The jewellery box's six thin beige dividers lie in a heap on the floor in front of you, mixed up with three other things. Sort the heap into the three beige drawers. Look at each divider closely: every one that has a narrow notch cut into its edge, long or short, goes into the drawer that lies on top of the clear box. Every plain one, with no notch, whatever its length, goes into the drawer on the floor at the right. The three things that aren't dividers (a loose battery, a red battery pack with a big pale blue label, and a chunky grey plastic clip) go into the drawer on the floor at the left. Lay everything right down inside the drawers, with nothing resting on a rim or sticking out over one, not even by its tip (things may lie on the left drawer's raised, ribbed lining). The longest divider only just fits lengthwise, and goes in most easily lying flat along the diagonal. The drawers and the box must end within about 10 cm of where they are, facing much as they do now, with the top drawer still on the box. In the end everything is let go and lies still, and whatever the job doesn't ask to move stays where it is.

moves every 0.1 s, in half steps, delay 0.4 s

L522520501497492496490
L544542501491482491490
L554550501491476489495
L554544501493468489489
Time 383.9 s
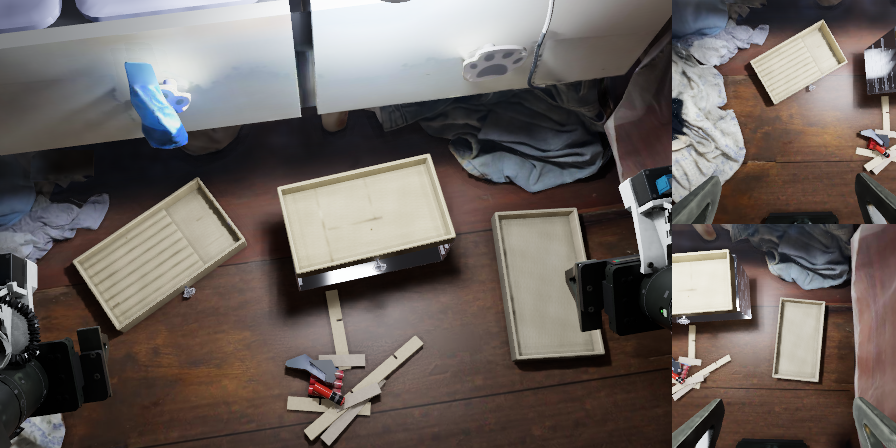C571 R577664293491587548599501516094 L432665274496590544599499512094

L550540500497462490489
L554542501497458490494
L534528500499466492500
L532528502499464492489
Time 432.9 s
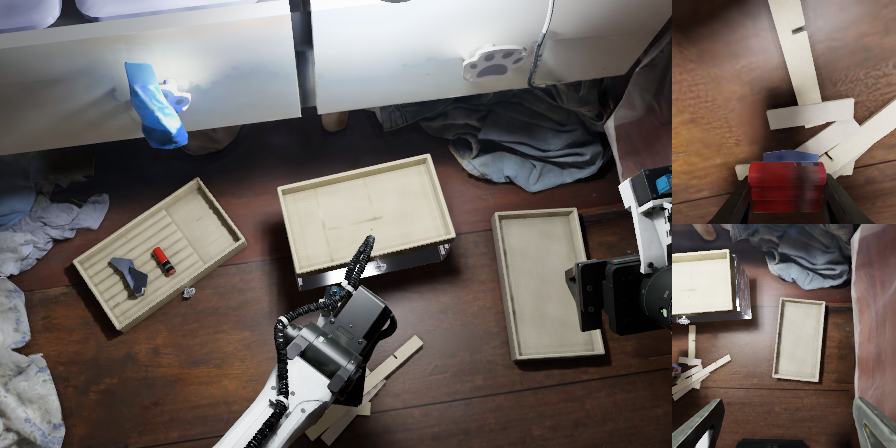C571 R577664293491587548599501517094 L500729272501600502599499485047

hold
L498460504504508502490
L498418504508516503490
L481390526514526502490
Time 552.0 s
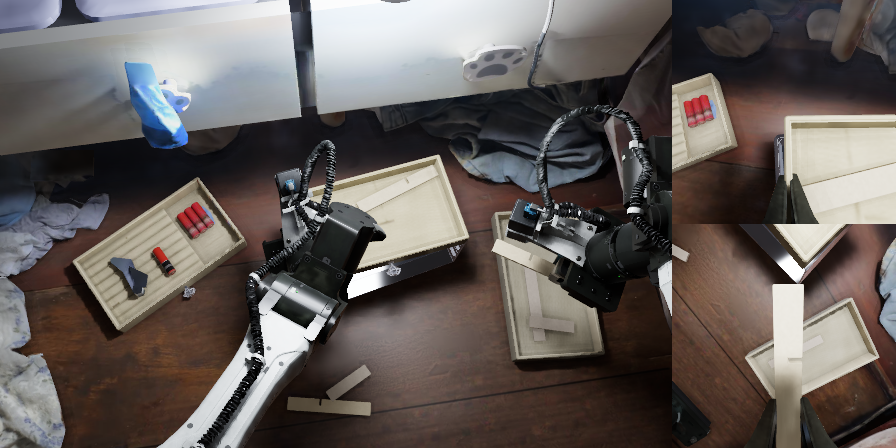C571 R572693300476597510544502590017 L491709321481571567597501526003

L494506497498500502524
L496504498498500502524
L497486494496500501517
L495468489
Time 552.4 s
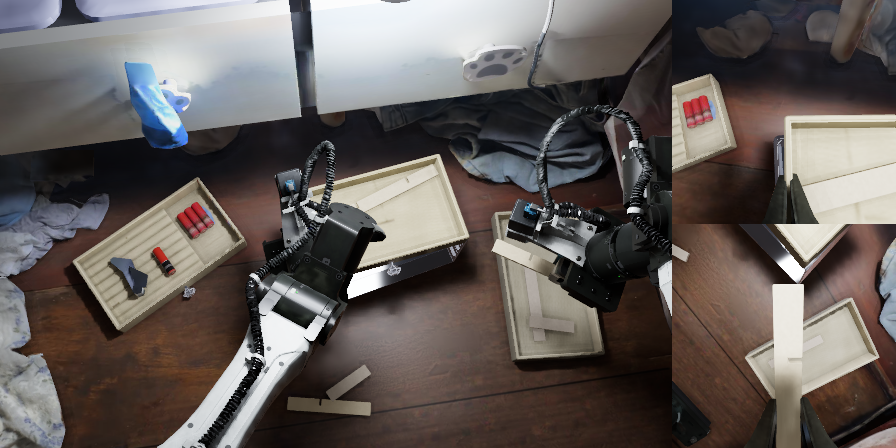C571 R572693300476597510544502590017 L491709322481571568597501526003

L496436485
L496404481
L479390477500504502500
L460390465500510502500
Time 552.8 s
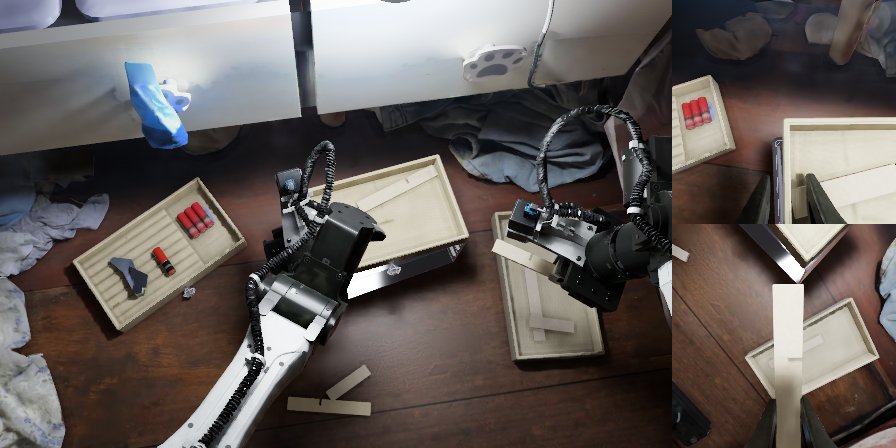C571 R572693300476597510544502590017 L491709322482571568597500526026

L432416459503524504510
L414442463506536503510
L437476470502534502505
L454484482506542501508
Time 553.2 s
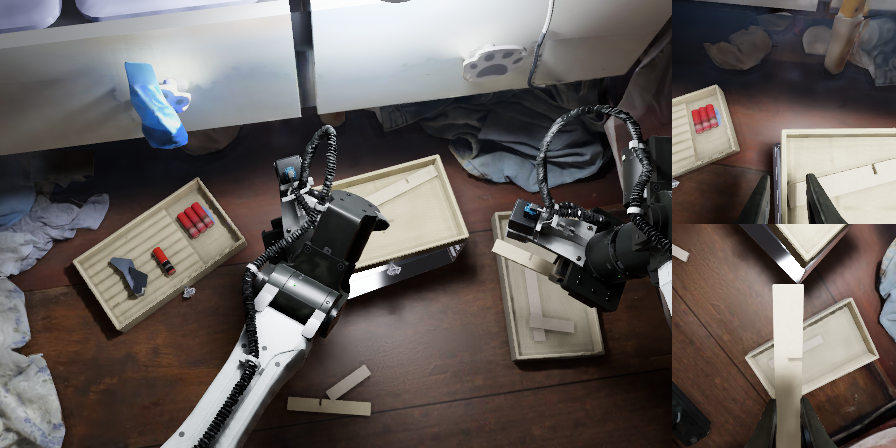C571 R572693300476597510544502590017 L491700322482570569597501525026

L465482490510550499508
L480480485508544497500
L467470492515546496507
L468468494519552496507
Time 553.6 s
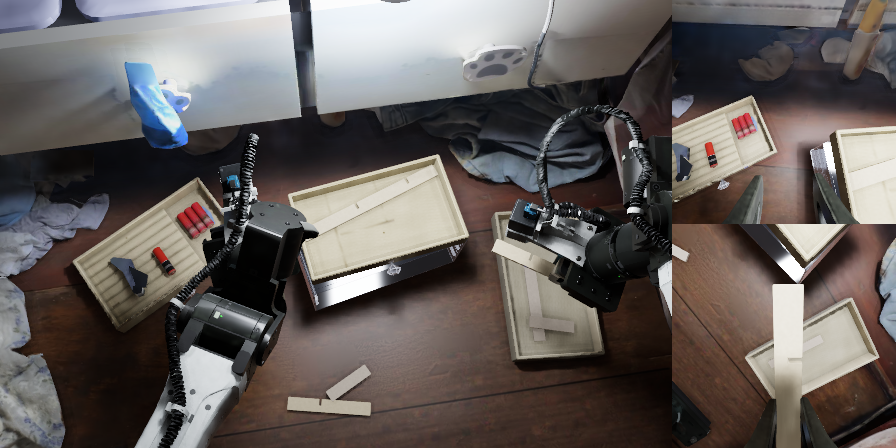C571 R572693300476597510544502590017 L475693318484569571598503519037

L463488491523558495510
L462492497527558491506
L481494506534562488509
L493492511538564488506
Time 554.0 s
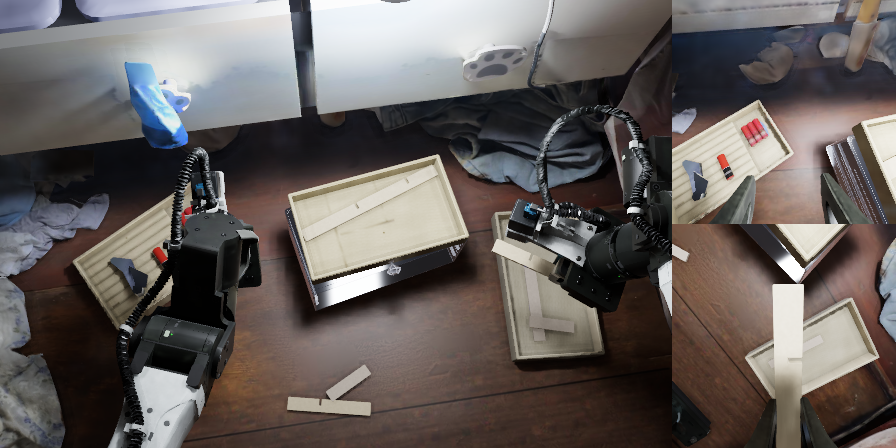C571 R572693300476597510544502590017 L466695316495568574600503504048

L496490516540564489510
L498496516538564488507
L511498511529554491500
L513498506527550491506
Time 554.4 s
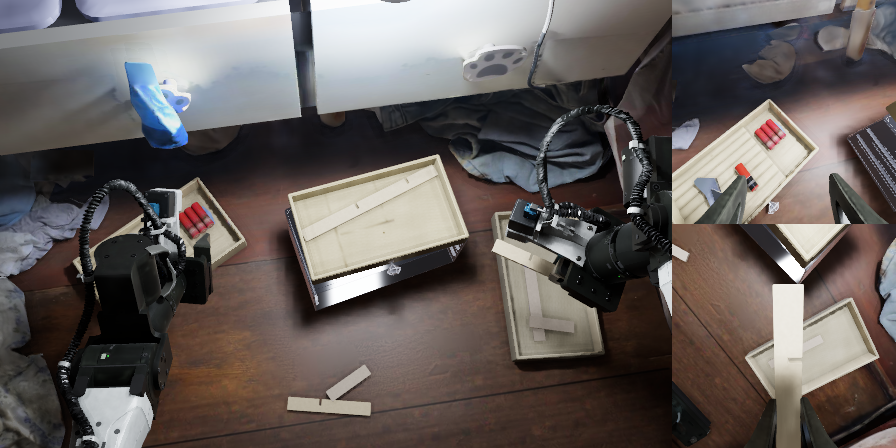C571 R572693300476597510544502590017 L453701315510563577599500487059

L516492502527548491506
L508496501523542491500
L506500497519538492500
L515496494517536492505
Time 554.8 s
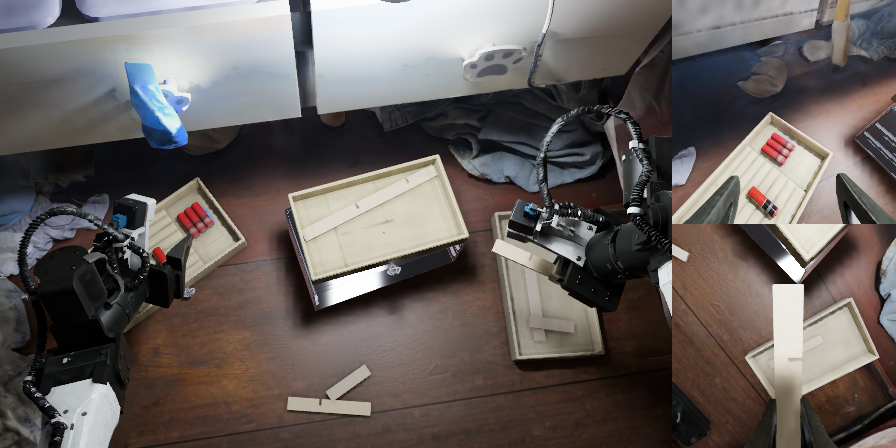C571 R572693300476597510544502590017 L447704318527552581595499469069

L515492494517532494505
L513490496515530494500
L510490497515528494500
L506492497513528494500
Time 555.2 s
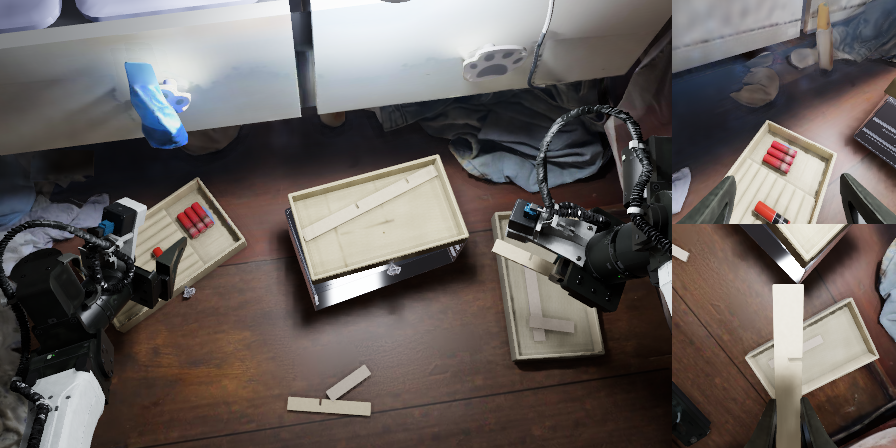C571 R572693300476597510544502590017 L444707319538545581590499457074

L508486499513524494500
L510476501513522494500
L514468502513518496500
L514466504513516496500
